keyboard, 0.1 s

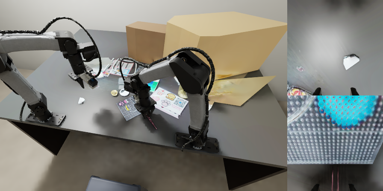R 18 655 433, 13 97 -19, 85 -1 53, 32. L -308 525 543, -2 100 -1, -65 -2 -76, 33. Camera 672, 0 75 66, 100 0 0

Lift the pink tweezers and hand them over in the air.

R> x5 L> d3 s3 e1 x1
